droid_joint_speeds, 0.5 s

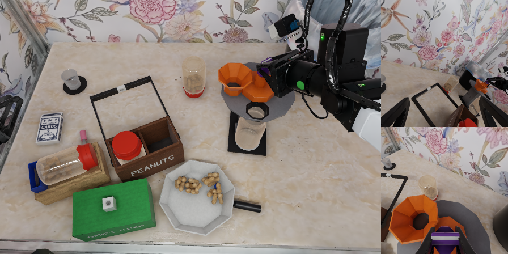R joints 12 89 72 -15 -20 -11, 439 -153 248, 72 50 -49, 57 -82 -1, 28. L joints 43 80 32 61 74 -46, 323 392 261, 86 -51 7, -46 -70 55, 92. Camera 3 -1 710, 51 3 -86, 3 -100 -2

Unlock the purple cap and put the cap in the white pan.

[-0.21, 0.37, 0.52, -0.63, -0.70, -0.74, 0.76, 0.00, 0.00, 0.00, 0.00, 0.00, 0.00, 0.04]
